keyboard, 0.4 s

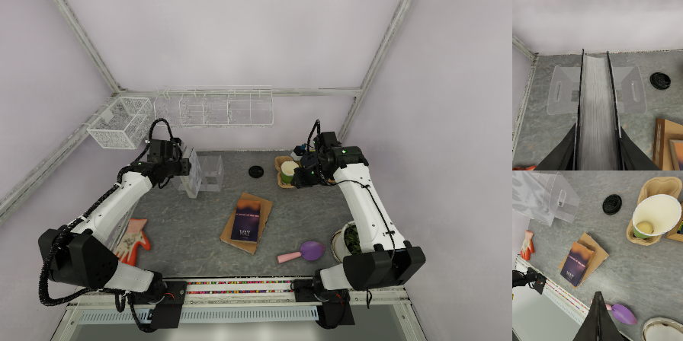R 137 527 366, -46 85 27, 87 35 35, 0. L -315 565 486, 2 71 71, 100 0 -3, 40. Camera 793, 0 78 63, 100 1 0

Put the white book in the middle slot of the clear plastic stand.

L> d1 f40 w20 k1 x40
